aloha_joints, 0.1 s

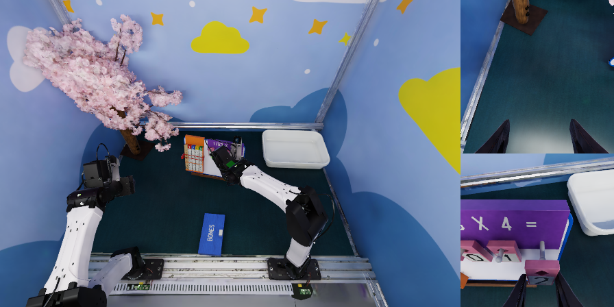R joints 43 100 81 -33 40 40, 397 -84 195, 78 -15 -60, -20 -98 -1, 28. L joints 12 55 55 -50 1 1, 264 361 211, 64 12 -76, 19 -98 0, 63. Camera -135 -51 894, 63 -1 -78, 0 -100 1
[0.207, 0.956, 0.957, -0.865, 0.015, 0.015, 0.65, 0.759, 1.748, 1.418, -0.579, 0.703, 0.702, 0.29]

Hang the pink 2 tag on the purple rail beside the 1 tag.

[0.207, 0.956, 0.957, -0.865, 0.015, 0.015, 0.66, 0.753, 1.753, 1.417, -0.573, 0.701, 0.695, 0.00]
